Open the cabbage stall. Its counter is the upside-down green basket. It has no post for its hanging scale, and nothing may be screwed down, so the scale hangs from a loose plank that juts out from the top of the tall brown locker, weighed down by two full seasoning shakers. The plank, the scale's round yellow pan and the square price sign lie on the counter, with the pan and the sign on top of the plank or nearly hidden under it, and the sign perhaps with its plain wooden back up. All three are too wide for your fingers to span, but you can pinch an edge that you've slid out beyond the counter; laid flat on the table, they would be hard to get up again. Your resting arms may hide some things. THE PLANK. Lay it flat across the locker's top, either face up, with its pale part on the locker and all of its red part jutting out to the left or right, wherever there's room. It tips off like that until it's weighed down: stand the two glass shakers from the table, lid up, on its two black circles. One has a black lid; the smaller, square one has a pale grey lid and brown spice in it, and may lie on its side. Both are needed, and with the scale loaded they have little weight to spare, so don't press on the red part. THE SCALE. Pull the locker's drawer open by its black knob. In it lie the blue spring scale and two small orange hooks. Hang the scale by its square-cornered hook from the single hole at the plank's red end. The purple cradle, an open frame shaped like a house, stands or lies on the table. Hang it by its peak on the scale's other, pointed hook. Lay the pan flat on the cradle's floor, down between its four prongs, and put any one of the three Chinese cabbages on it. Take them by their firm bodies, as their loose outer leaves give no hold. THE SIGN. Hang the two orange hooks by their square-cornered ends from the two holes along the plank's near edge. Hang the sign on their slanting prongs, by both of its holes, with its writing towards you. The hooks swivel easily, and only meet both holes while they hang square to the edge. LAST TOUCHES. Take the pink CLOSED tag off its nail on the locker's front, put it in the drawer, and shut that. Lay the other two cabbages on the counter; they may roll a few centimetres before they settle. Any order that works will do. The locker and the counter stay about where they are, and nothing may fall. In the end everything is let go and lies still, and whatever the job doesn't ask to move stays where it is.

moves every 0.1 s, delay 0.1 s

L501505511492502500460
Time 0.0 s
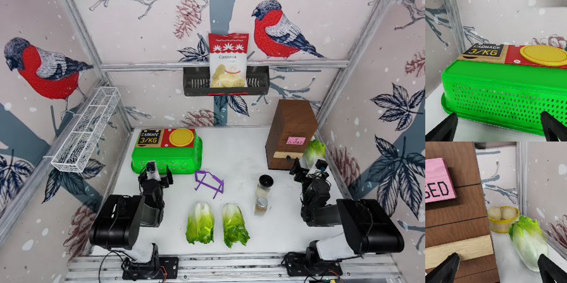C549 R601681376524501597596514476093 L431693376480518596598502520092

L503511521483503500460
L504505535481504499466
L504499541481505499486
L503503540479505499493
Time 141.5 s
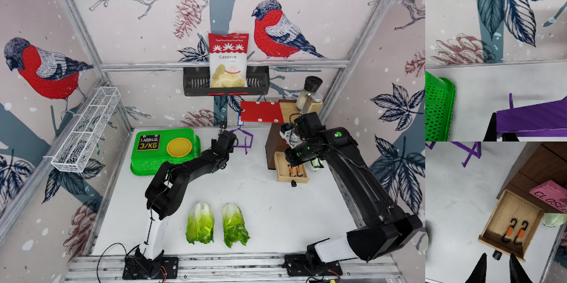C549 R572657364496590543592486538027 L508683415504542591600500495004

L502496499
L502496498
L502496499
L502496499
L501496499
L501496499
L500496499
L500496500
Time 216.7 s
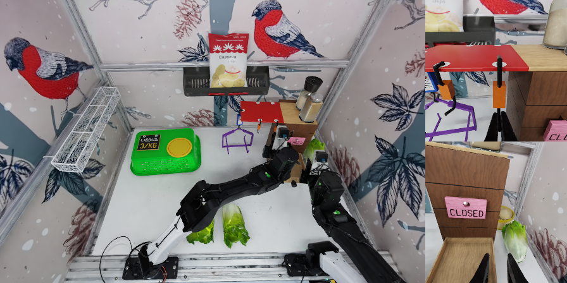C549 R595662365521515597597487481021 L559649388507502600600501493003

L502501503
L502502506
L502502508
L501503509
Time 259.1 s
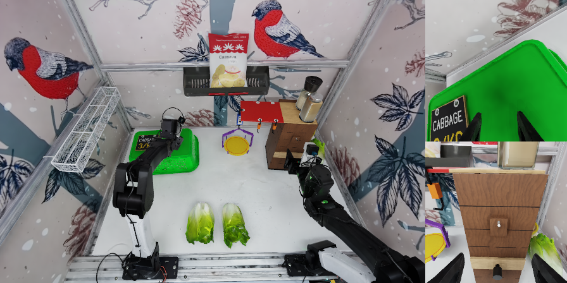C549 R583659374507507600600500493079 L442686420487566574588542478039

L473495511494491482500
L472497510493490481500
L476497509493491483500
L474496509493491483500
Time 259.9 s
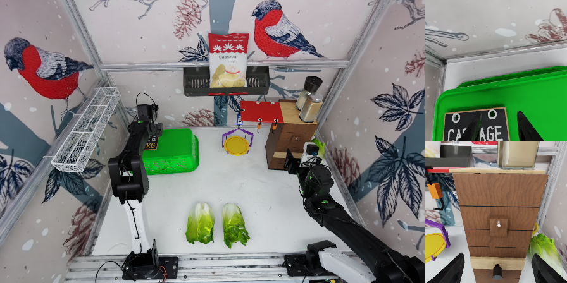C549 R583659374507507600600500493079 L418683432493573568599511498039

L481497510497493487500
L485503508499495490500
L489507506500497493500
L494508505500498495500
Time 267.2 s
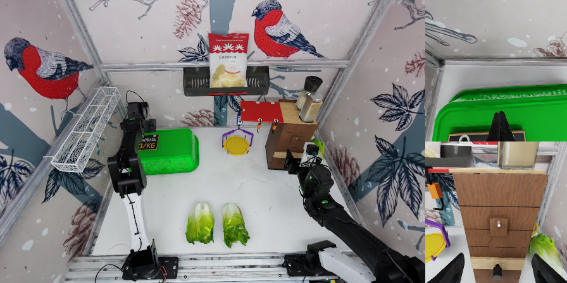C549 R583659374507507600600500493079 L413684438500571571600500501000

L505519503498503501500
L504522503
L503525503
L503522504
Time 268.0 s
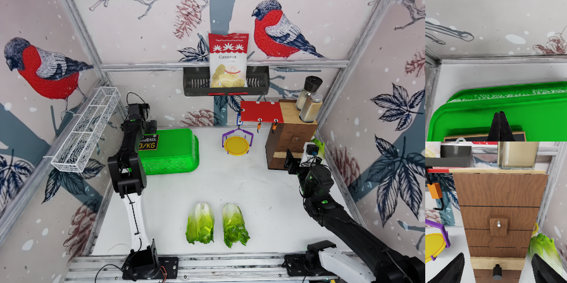C549 R583659374507507600600500493079 L414687438500571570600500499000

L502514504
L502514502
L501514501
L501511500
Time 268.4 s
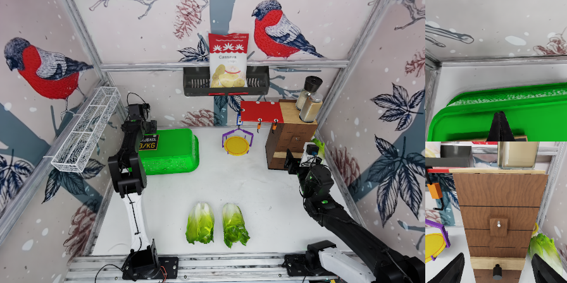C549 R583659374507507600600500493079 L414689439500571570600501499000

L501506500
hold
L501498500
L501498500
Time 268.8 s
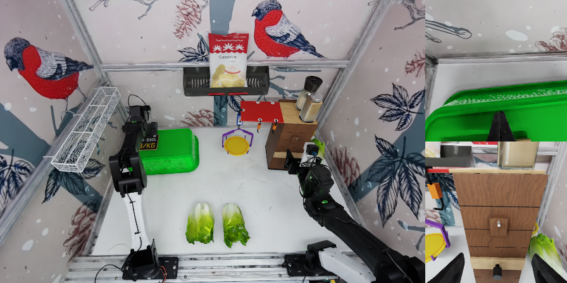C549 R583659374507507600600500493079 L414691439501572569600501498000

L501498500
L501498500
L501498500
L500498500
L500498500
L500498500
hold
L493498499501497500540
L487498497501495500540
L484499496501494500540
L484497495501493500531
L482493495502493501523
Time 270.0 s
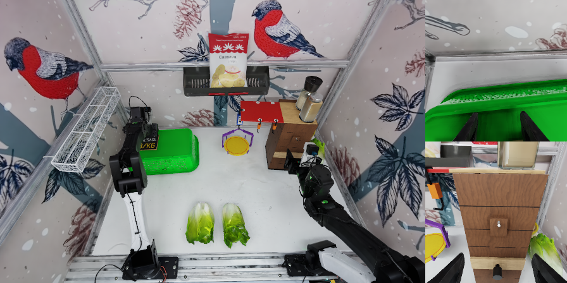C549 R583659374507507600600500493079 L414694438501573568600500499061

L479489495503492501508
L481489497504493501500
L484492496503494501500
L487498494501495501500
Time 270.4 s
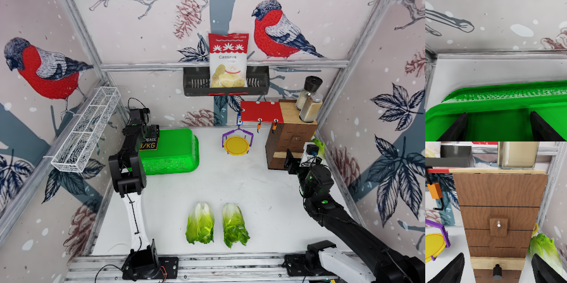C549 R583659374507507600600500493079 L412695438499572570600500501068

L488503493500495501500
L488502492499495501500
L489502492498495500500
L486501485498491500500
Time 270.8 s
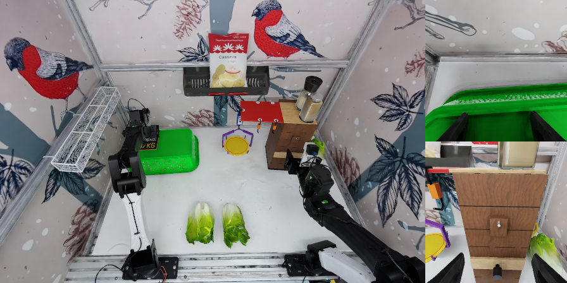C549 R583659374507507600600500493079 L411695439498570572600500502068

L482501478499487500500
L480502471498479500500
L479503469497472499500
L479503468496468499500
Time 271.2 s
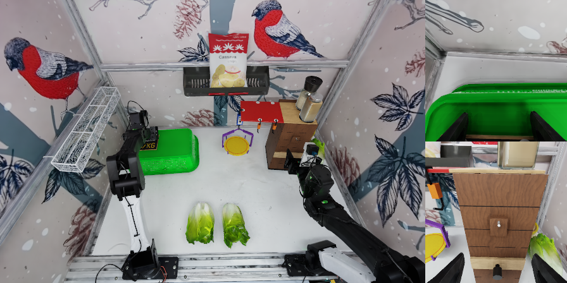C549 R583659374507507600600500493079 L409695434490569572599500513068

L480504466496466499500
L483505463496465498500
L485506461496464498500
L488507459495464498500
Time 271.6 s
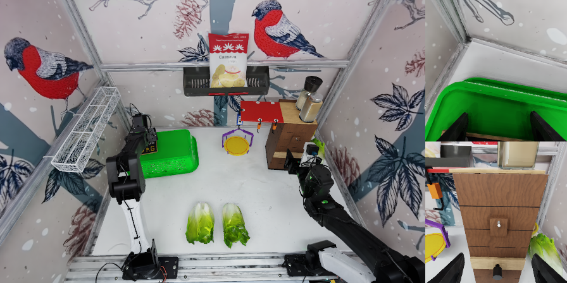C549 R583659374507507600600500493079 L406694428471568567591499541068

L489508457495464498500
L492509454494465498500
L494510452493465498500
L497510453493466498500
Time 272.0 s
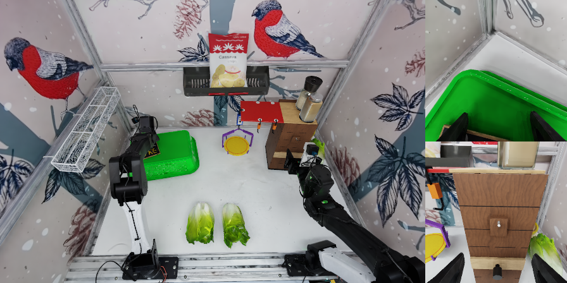C549 R583659374507507600600500493079 L406694421452568555573496568068

L499510454493468499500
L505509458493475499500
L510509462492482499500
L510507468492489498500
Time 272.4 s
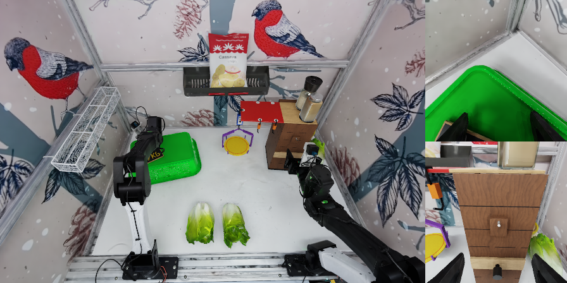C549 R583659374507507600600500493079 L407694415442568545558495581068

L510505472491494498500
L507503476491497498500
L505500478492498498500
L503495480492498499500
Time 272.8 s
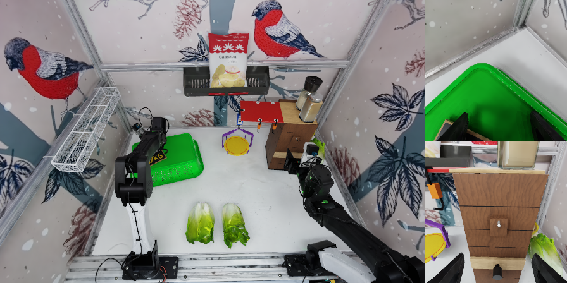C549 R583659374507507600600500493079 L410694412441570541556497583068

L502490481492498499500
L498473486495498499500
L493458491498497499500
L493460494
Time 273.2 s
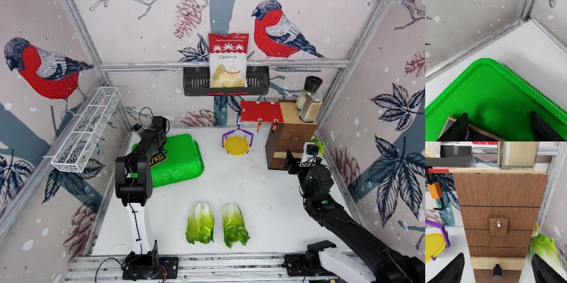C549 R583659374507507600600500493079 L411691410443573538556501583068

L494470494
L494486489498497501500
L494490488498497501500
L494488491
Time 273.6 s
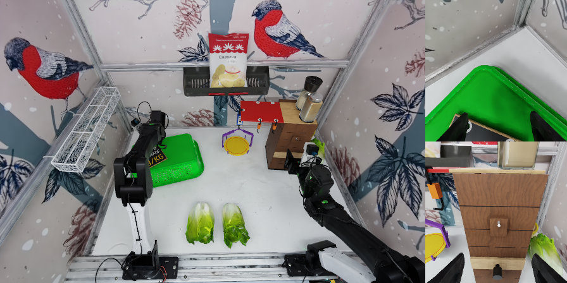C549 R583659374507507600600500493079 L411687410443573538556500583068

L494487493
L494487494
L494486496502498502500
L495487498502498502500
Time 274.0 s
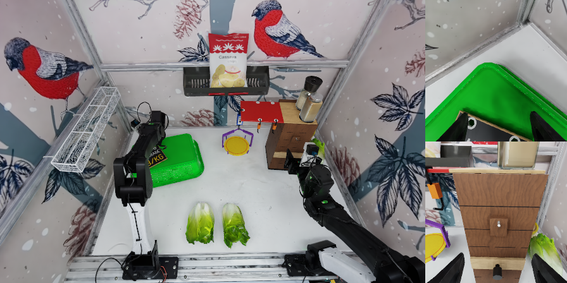C549 R583659374507507600600500493079 L411685409443573536555501584068

L496490499
L497496500
L498501499
L499503499
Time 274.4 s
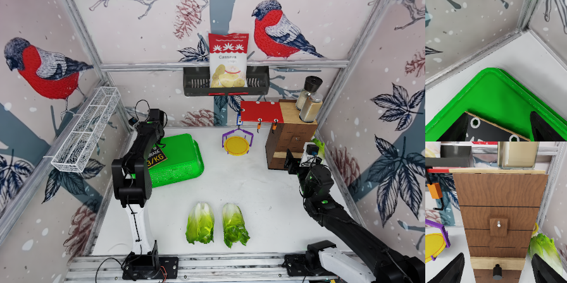C549 R583659374507507600600500493079 L410683409442572537554500584068

L500503500
L500503500
L500503500
L500503500
L501503500
L500503500
L500503500
L500503500
R485501499499495496460 L500503500
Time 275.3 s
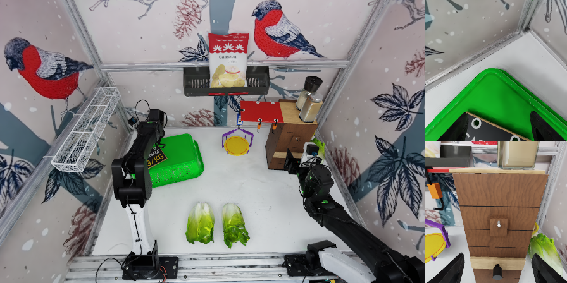C549 R583659374507507600600500493079 L410683409441572537554501584068

R470503498499490492460 L500503500
R462505497498488490460 L500503500
R458507497498487489461 L500503500
R458507497499487489471 L500503500
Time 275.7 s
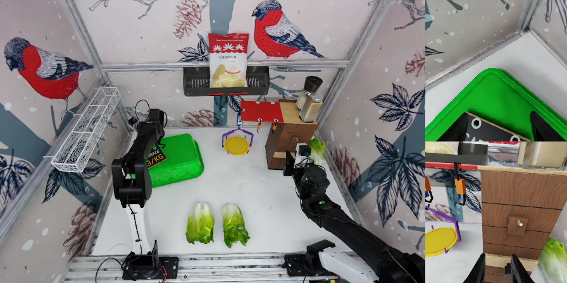C549 R573660373495508600600493505006 L410683409441572537554501584068

R458506497500487489495 L500503500
R458504497501488489500 L500503500
R457502497502488490500 L500503500
R458499498503488490500 L500503500
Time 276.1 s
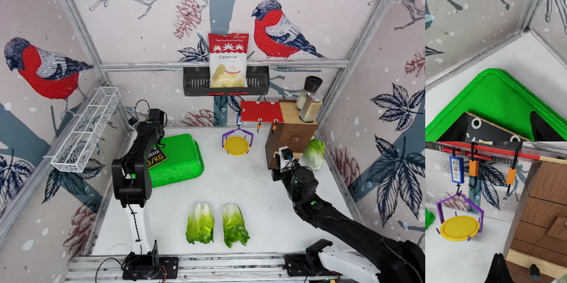C549 R558665372480513597596482522000 L410683409441572537554501584068

R459497499504489491500 L500503500
R458494499505489491500 L501502500
R456494499506489492500 L501502501
R470491500506493495500
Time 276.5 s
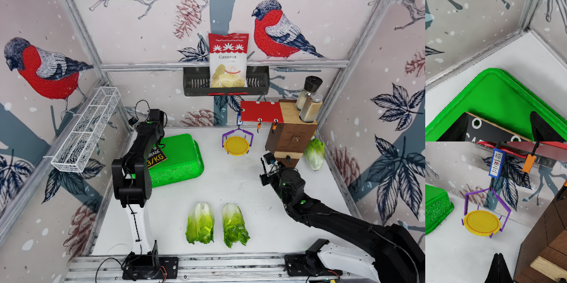C549 R544669370467517593589472536000 L410683408441572537554501584068

R471493501506493495500
R468493500506493494500
R458495499506491493500
R468494500505493495500
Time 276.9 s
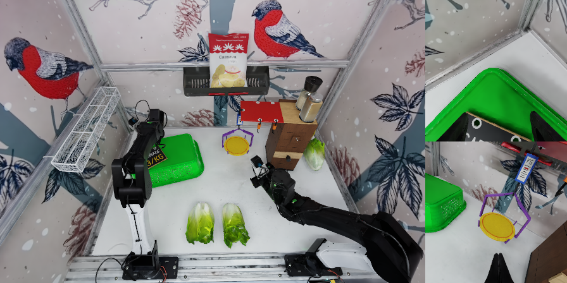C549 R533671369459518590582464544000 L410683408441572537554501584068

R470495500505494494500
R467496500505493494500
R457499498505491493500
R468499500505494494500
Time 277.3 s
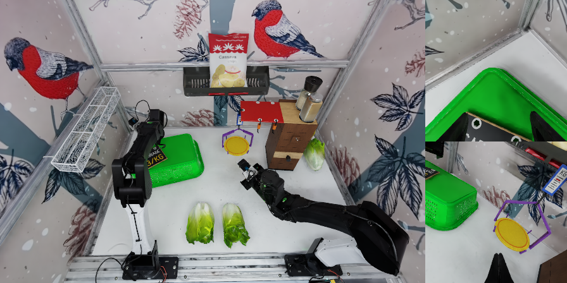C549 R522673368453520586574457551000 L410684409441572536554501584068

R468500499505494494500
R466500499506494494500
R458502498506492493500
R468500499505494495500
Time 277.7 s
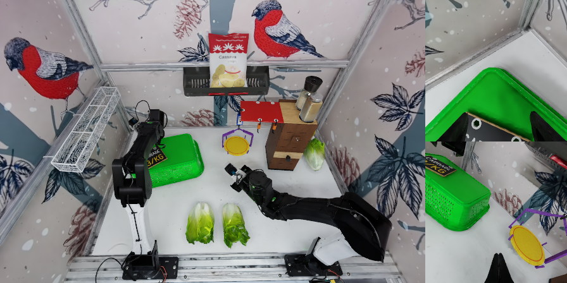C549 R509678366446523581564449557000 L410684409441572536554501584068

R469501500505495494500
R466501499505494494500
R457505498505493492500
R468505498504495494500
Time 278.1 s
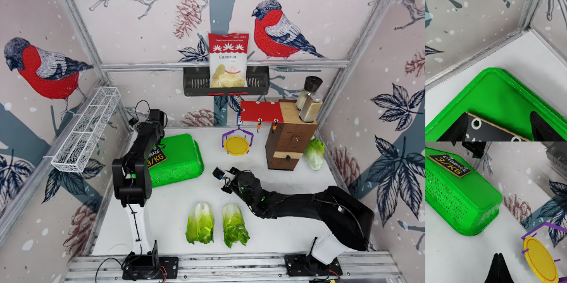C549 R500680366442524578557444560000 L410684409441572536554501584068

R469507498505495493500
R468509498505495492500
R459512497505493491500
R469509497504495493500
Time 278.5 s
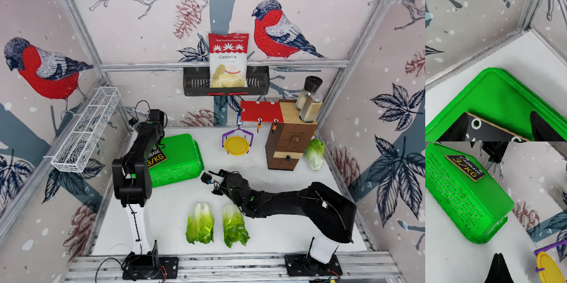C549 R489683364439526575548437561000 L410684409441572536554501584068

R470510497504495492500 L500499501501501500500
R468513497504495491500 L501499501500502499500
R459517496505494489500 L502500502
R470517496503495491500 L502500500
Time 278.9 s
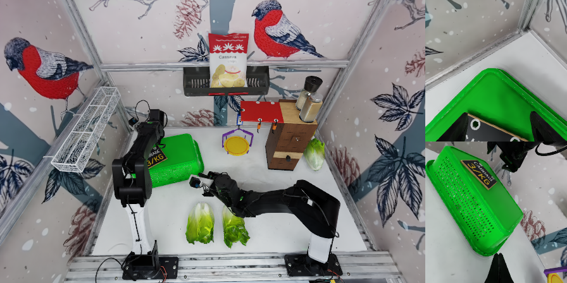C549 R478686363436527571540432562000 L410683409441572537554501584068

R472519495503495490500 L503501502498506498500
R470518496504495490500 L504502503497510497500
R460520495505494489500 L505503504496513496500
R470518494503495490500 L503502503497511496500
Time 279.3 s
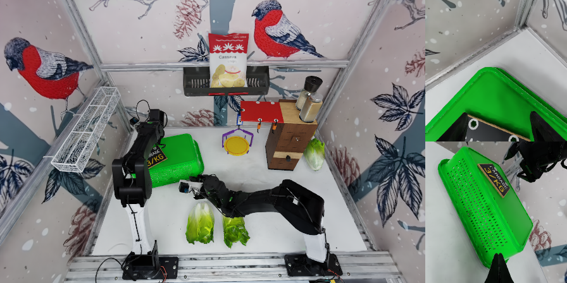C549 R468690362433530568530427561000 L411684410445574539559502581068

R472521493503495489500 L502503501496512496500
R471521494504495489500 L502503501496514495500
R462523493505494489500 L503503500495517494500
R471522492503495490500 L503502499496514495500
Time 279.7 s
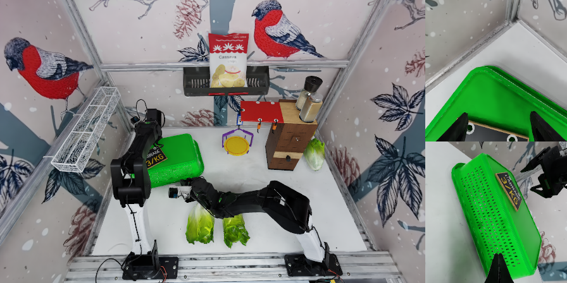C549 R457695360431532565520422560000 L411686411452577542568502574068

R472524491503496489500 L502499499496514495500
R471523493504496489500 L502497500497515495500
R465523493505495490500 L502497500497516494500
R463528493504495489500 L499497501498513495500
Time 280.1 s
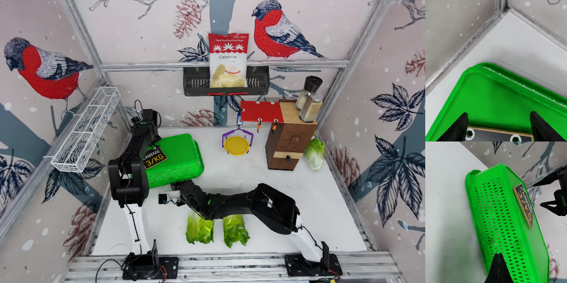C549 R447699358430534563511419557000 L411688412461581543576503565068

R464530496504495489500 L498498502500510496500
R471526507503497491500 L499502501500507497500
R480523516501499494500 L500508500501504498500
R489521523500500495500 L501507499501503499500
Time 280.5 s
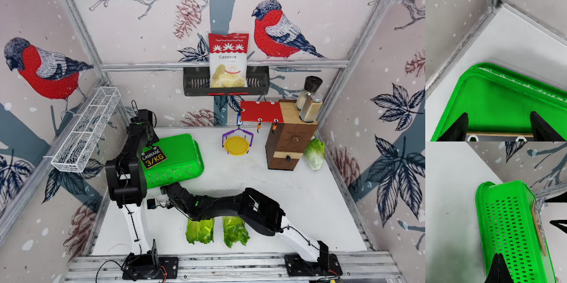C549 R435704358429536561504416554000 L410689412465582545580502560068

R492519526499500496500 L501507497
R496519528499500497500
R496519526499500497500 L501498499
R497517515499499497500 L501497499
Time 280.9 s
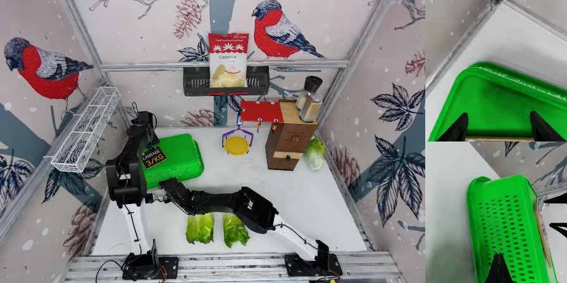C549 R433706368431536563505416553000 L410691412465583544580502559068

R496515510499498497500 L501498498
R496513510498498497500 L500497498
R494510511499498498500 L500495498
R495511510 L499493499
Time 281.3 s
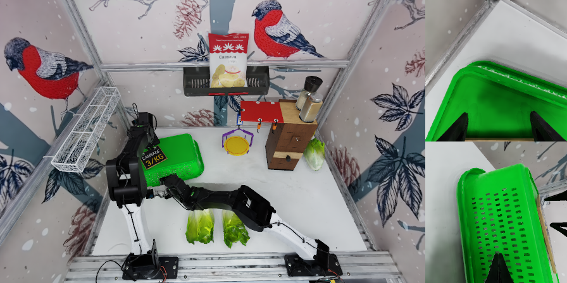C549 R432707371430536562504416553000 L410692412467583544581502558068

R499513510499499497500 L500492500
R500514510498500497500 L500494500
R499513509 L500497500
R499513511499500498500
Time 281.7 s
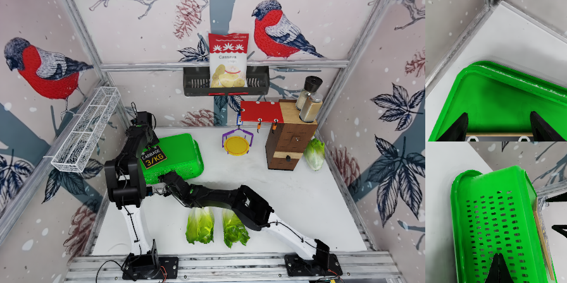C549 R431706373430536562504415553000 L410690412467582546581500558068

R500513511
R501514509
R502514506
R502514504
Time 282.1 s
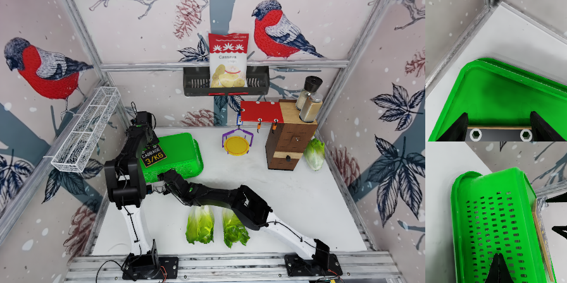C549 R430706375430535562504415553000 L410690412467582546581500558068

R503514504
R502514504
R502512504
R502509503
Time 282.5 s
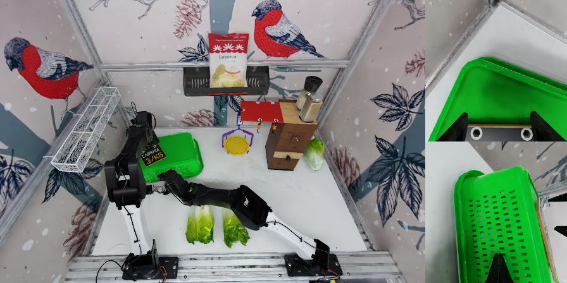C549 R430709376430537561502416554000 L410690412467582546581500558068

R502504502
hold
R500497500
R500497500
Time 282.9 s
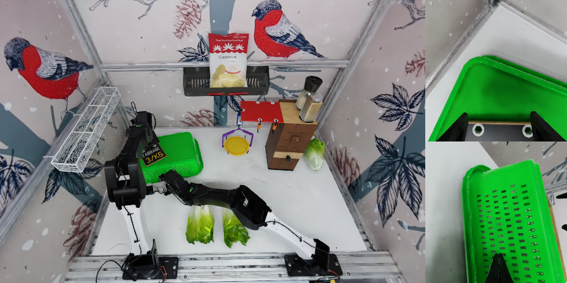C549 R431710376431538561502416554000 L410690412467582546581500558068

R500497500
R500498500
R500498500
R500498500
R499498500
R500498500
R500498500
R499498500 L500505506500501500500
R499498500 L500508512500503500500
R499498501 L500512512
R499498501 L500516512501502500500
R499498501 L503516507
R499498501 L507516502
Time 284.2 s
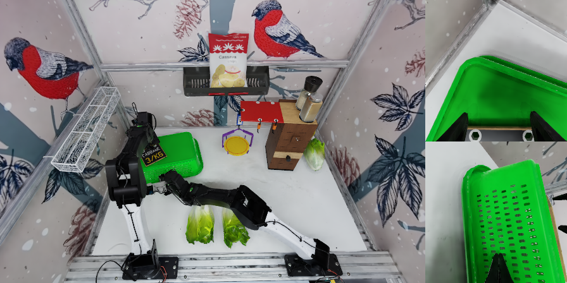C549 R431710376431538561502416554000 L410692413467582546582501557068

R499498502 L509515494500499499500
R499498502 L509509489500497499500
R499499502 L507506481499489499500
R500503501 L506507474498482499500
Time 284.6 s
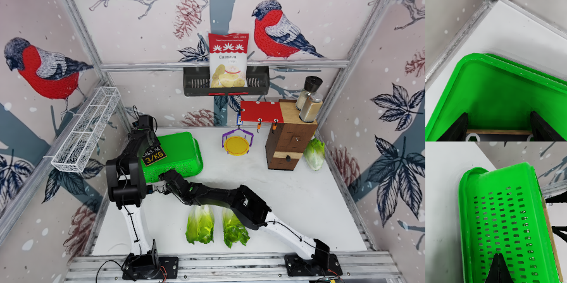C549 R430708376430537561503416554000 L410695411466582547580500560068

R501505501 L505508471497476498500
R501506501 L504508467496473498500
R501506502 L505509465496471498500
R501506502 L506509464495470498500
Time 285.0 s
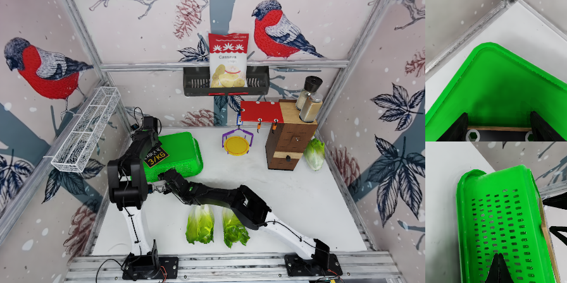C549 R430708376430536561503416554000 L411694407456580540565498576068

R502506502 L508510465495472497500
R503505502 L510510467494473497500
R503505503 L513510473495480498500
R503505503 L515511479495486499500
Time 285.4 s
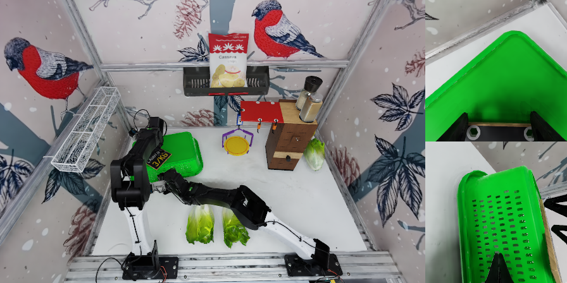C549 R429708376429537561503416554000 L414693399449582528544496590068

R502504503 L514510485495493500500
R502504503 L513509488494497499500
R502503502 L508506490494498499500
R502503502 L505503491494499499500
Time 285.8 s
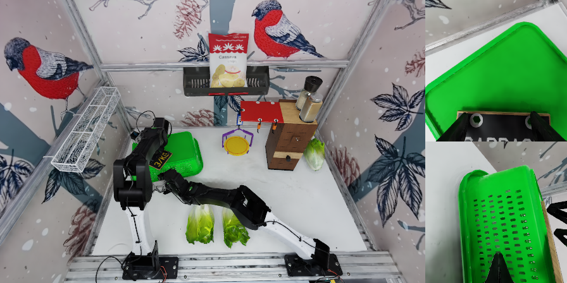C549 R429709377430537561502416554000 L417693397448582525540498591068

R502502502 L503497492494499499500
L501492494495499499500
L501487498497499500500
R498498497 L501487500
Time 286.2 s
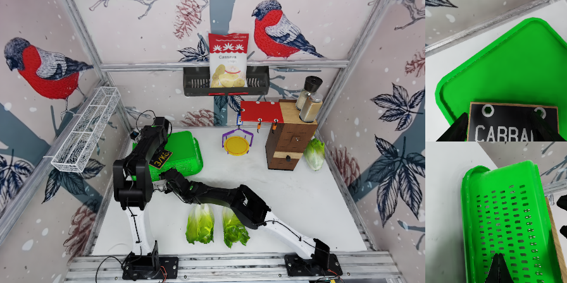C549 R430710378430538561502416554000 L417690396448583523540500592068

R498498497 L501490500
R498498498 L501493499498500500500
R499498498 L501497499
R499498499 L501497499
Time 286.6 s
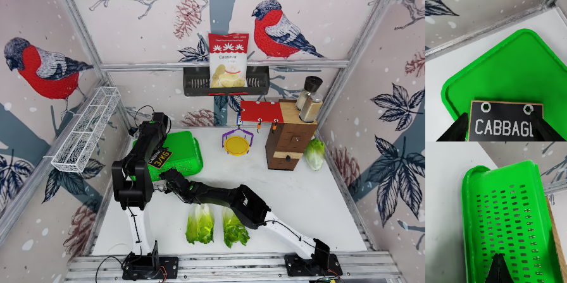C549 R430710378431538561502416554000 L417686396448582523540499592068

R499498499 L501494501
R499498499 L501494502
L501498501498500500500
L501503499
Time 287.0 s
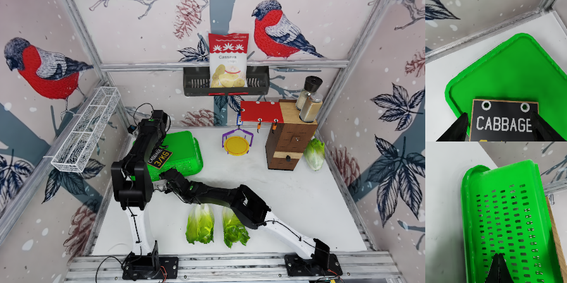C549 R431710378431538561502416554000 L417682397448582525540498592068

L501506499497500500500
L501506499
L501506500
L501506500
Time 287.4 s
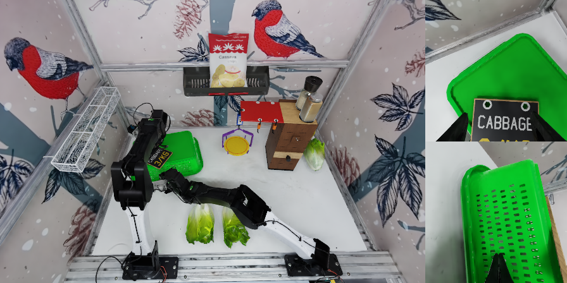C549 R431710378431538562502416554000 L417682396448582524540499592068

L501506500
L501504500
hold
hold
